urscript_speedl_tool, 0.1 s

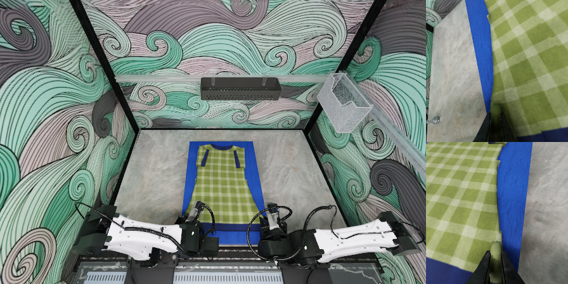R 202 780 255, -25 58 77, 97 9 24, 11. L -108 771 261, -13 65 75, 85 46 -25, 11. Camera 899, 0 76 65, 100 0 0

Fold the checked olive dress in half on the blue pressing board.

speedl(in_tool([0.006, 0.005, -0.004, 0.19, 0.09, 0.27]), a=5) # right
rq_move(255) # right
speedl(in_tool([0.078, 0.029, -0.060, 0.24, -0.26, 0.27]), a=5) # left
rq_move(255) # left
